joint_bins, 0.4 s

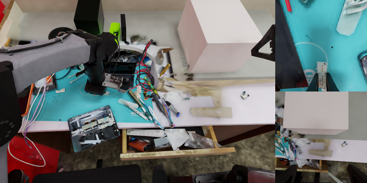R joints -13 77 100 -84 -6 -11, 277 -352 309, 48 1 -88, 0 -100 -1, 92. L joints -32 128 100 -62 0 69, 359 84 13, -2 1 -100, -98 21 2, 15. Camera 62 -5 553, 47 -9 -88, -10 -99 5

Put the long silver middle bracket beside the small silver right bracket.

128 128 128 128 128 128 255 128 126 137 116 128 128 35
